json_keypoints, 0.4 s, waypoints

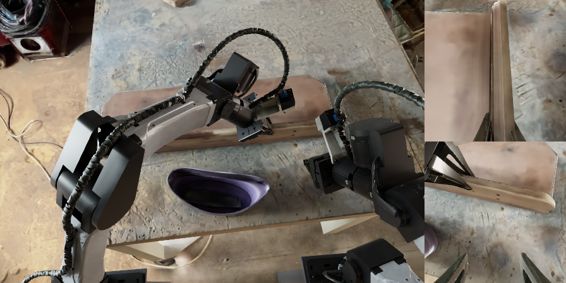R 221 -219 133, 59 16 -79, 26 -97 0, 58. L 333 -135 74, -1 -68 -74, -100 -2 3, 18. Camera 5 7 705, 43 0 -90, -7 -100 -3
{"right": {"points": [150.2, -237.6, 228.5, 210.8, -180.8, 133.4, 231.2, -256.4, 133.5]}, "left": {"points": [333.9, -53.5, 162.8, 314.0, -135.0, 74.9, 352.4, -134.3, 73.9]}}

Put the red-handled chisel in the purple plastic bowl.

{"right": {"points": [150.3, -237.6, 228.4, 210.7, -180.3, 133.4, 231.4, -256.4, 133.4]}, "left": {"points": [335.7, -53.7, 175.2, 327.9, -138.3, 89.8, 347.9, -137.9, 89.9]}}
